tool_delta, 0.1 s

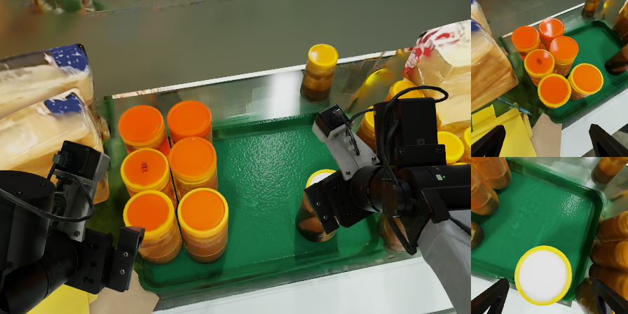R 153 569 307, -20 84 50, 87 -8 49, 92. L -161 489 210, 21 72 66, 95 0 -30, 92. Camera 728, 0 85 53, 100 0 0

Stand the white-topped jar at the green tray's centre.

R505495500502502497500 L509505500500508500500
